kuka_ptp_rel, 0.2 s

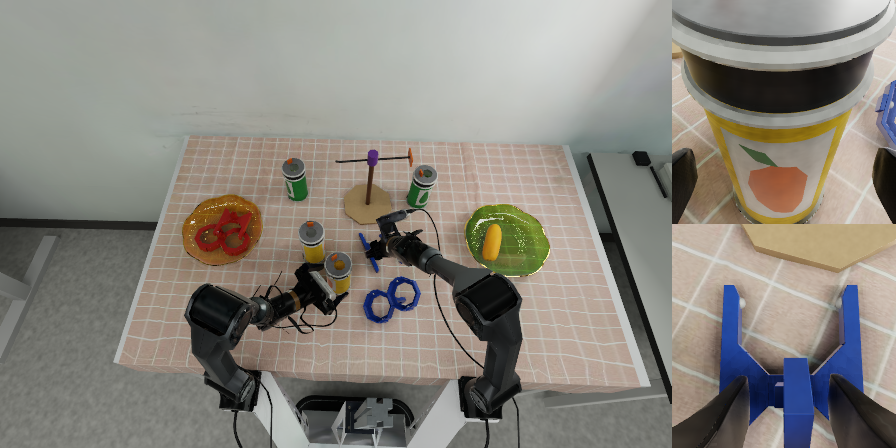R joints 34 113 -66 -17 17 24, 397 -67 35, 45 18 -87, 39 -92 1, 43. L joints -23 100 -17 30 -56 -8, 269 75 63, 55 -70 -46, -78 -62 1, 98. Camera -91 41 1034, 49 3 -87, 3 -100 -1

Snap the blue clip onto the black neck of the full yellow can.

R: PTP_REL {A1 -0.07, A2 0.01, A3 -0.29, A4 1.10, A5 0.44, A6 -1.13}
R: GRIP(41.7)
L: PTP_REL {A1 -1.47, A2 2.06, A3 -1.75, A4 -1.78, A5 0.01, A6 0.36}
L: GRIP(98.2)
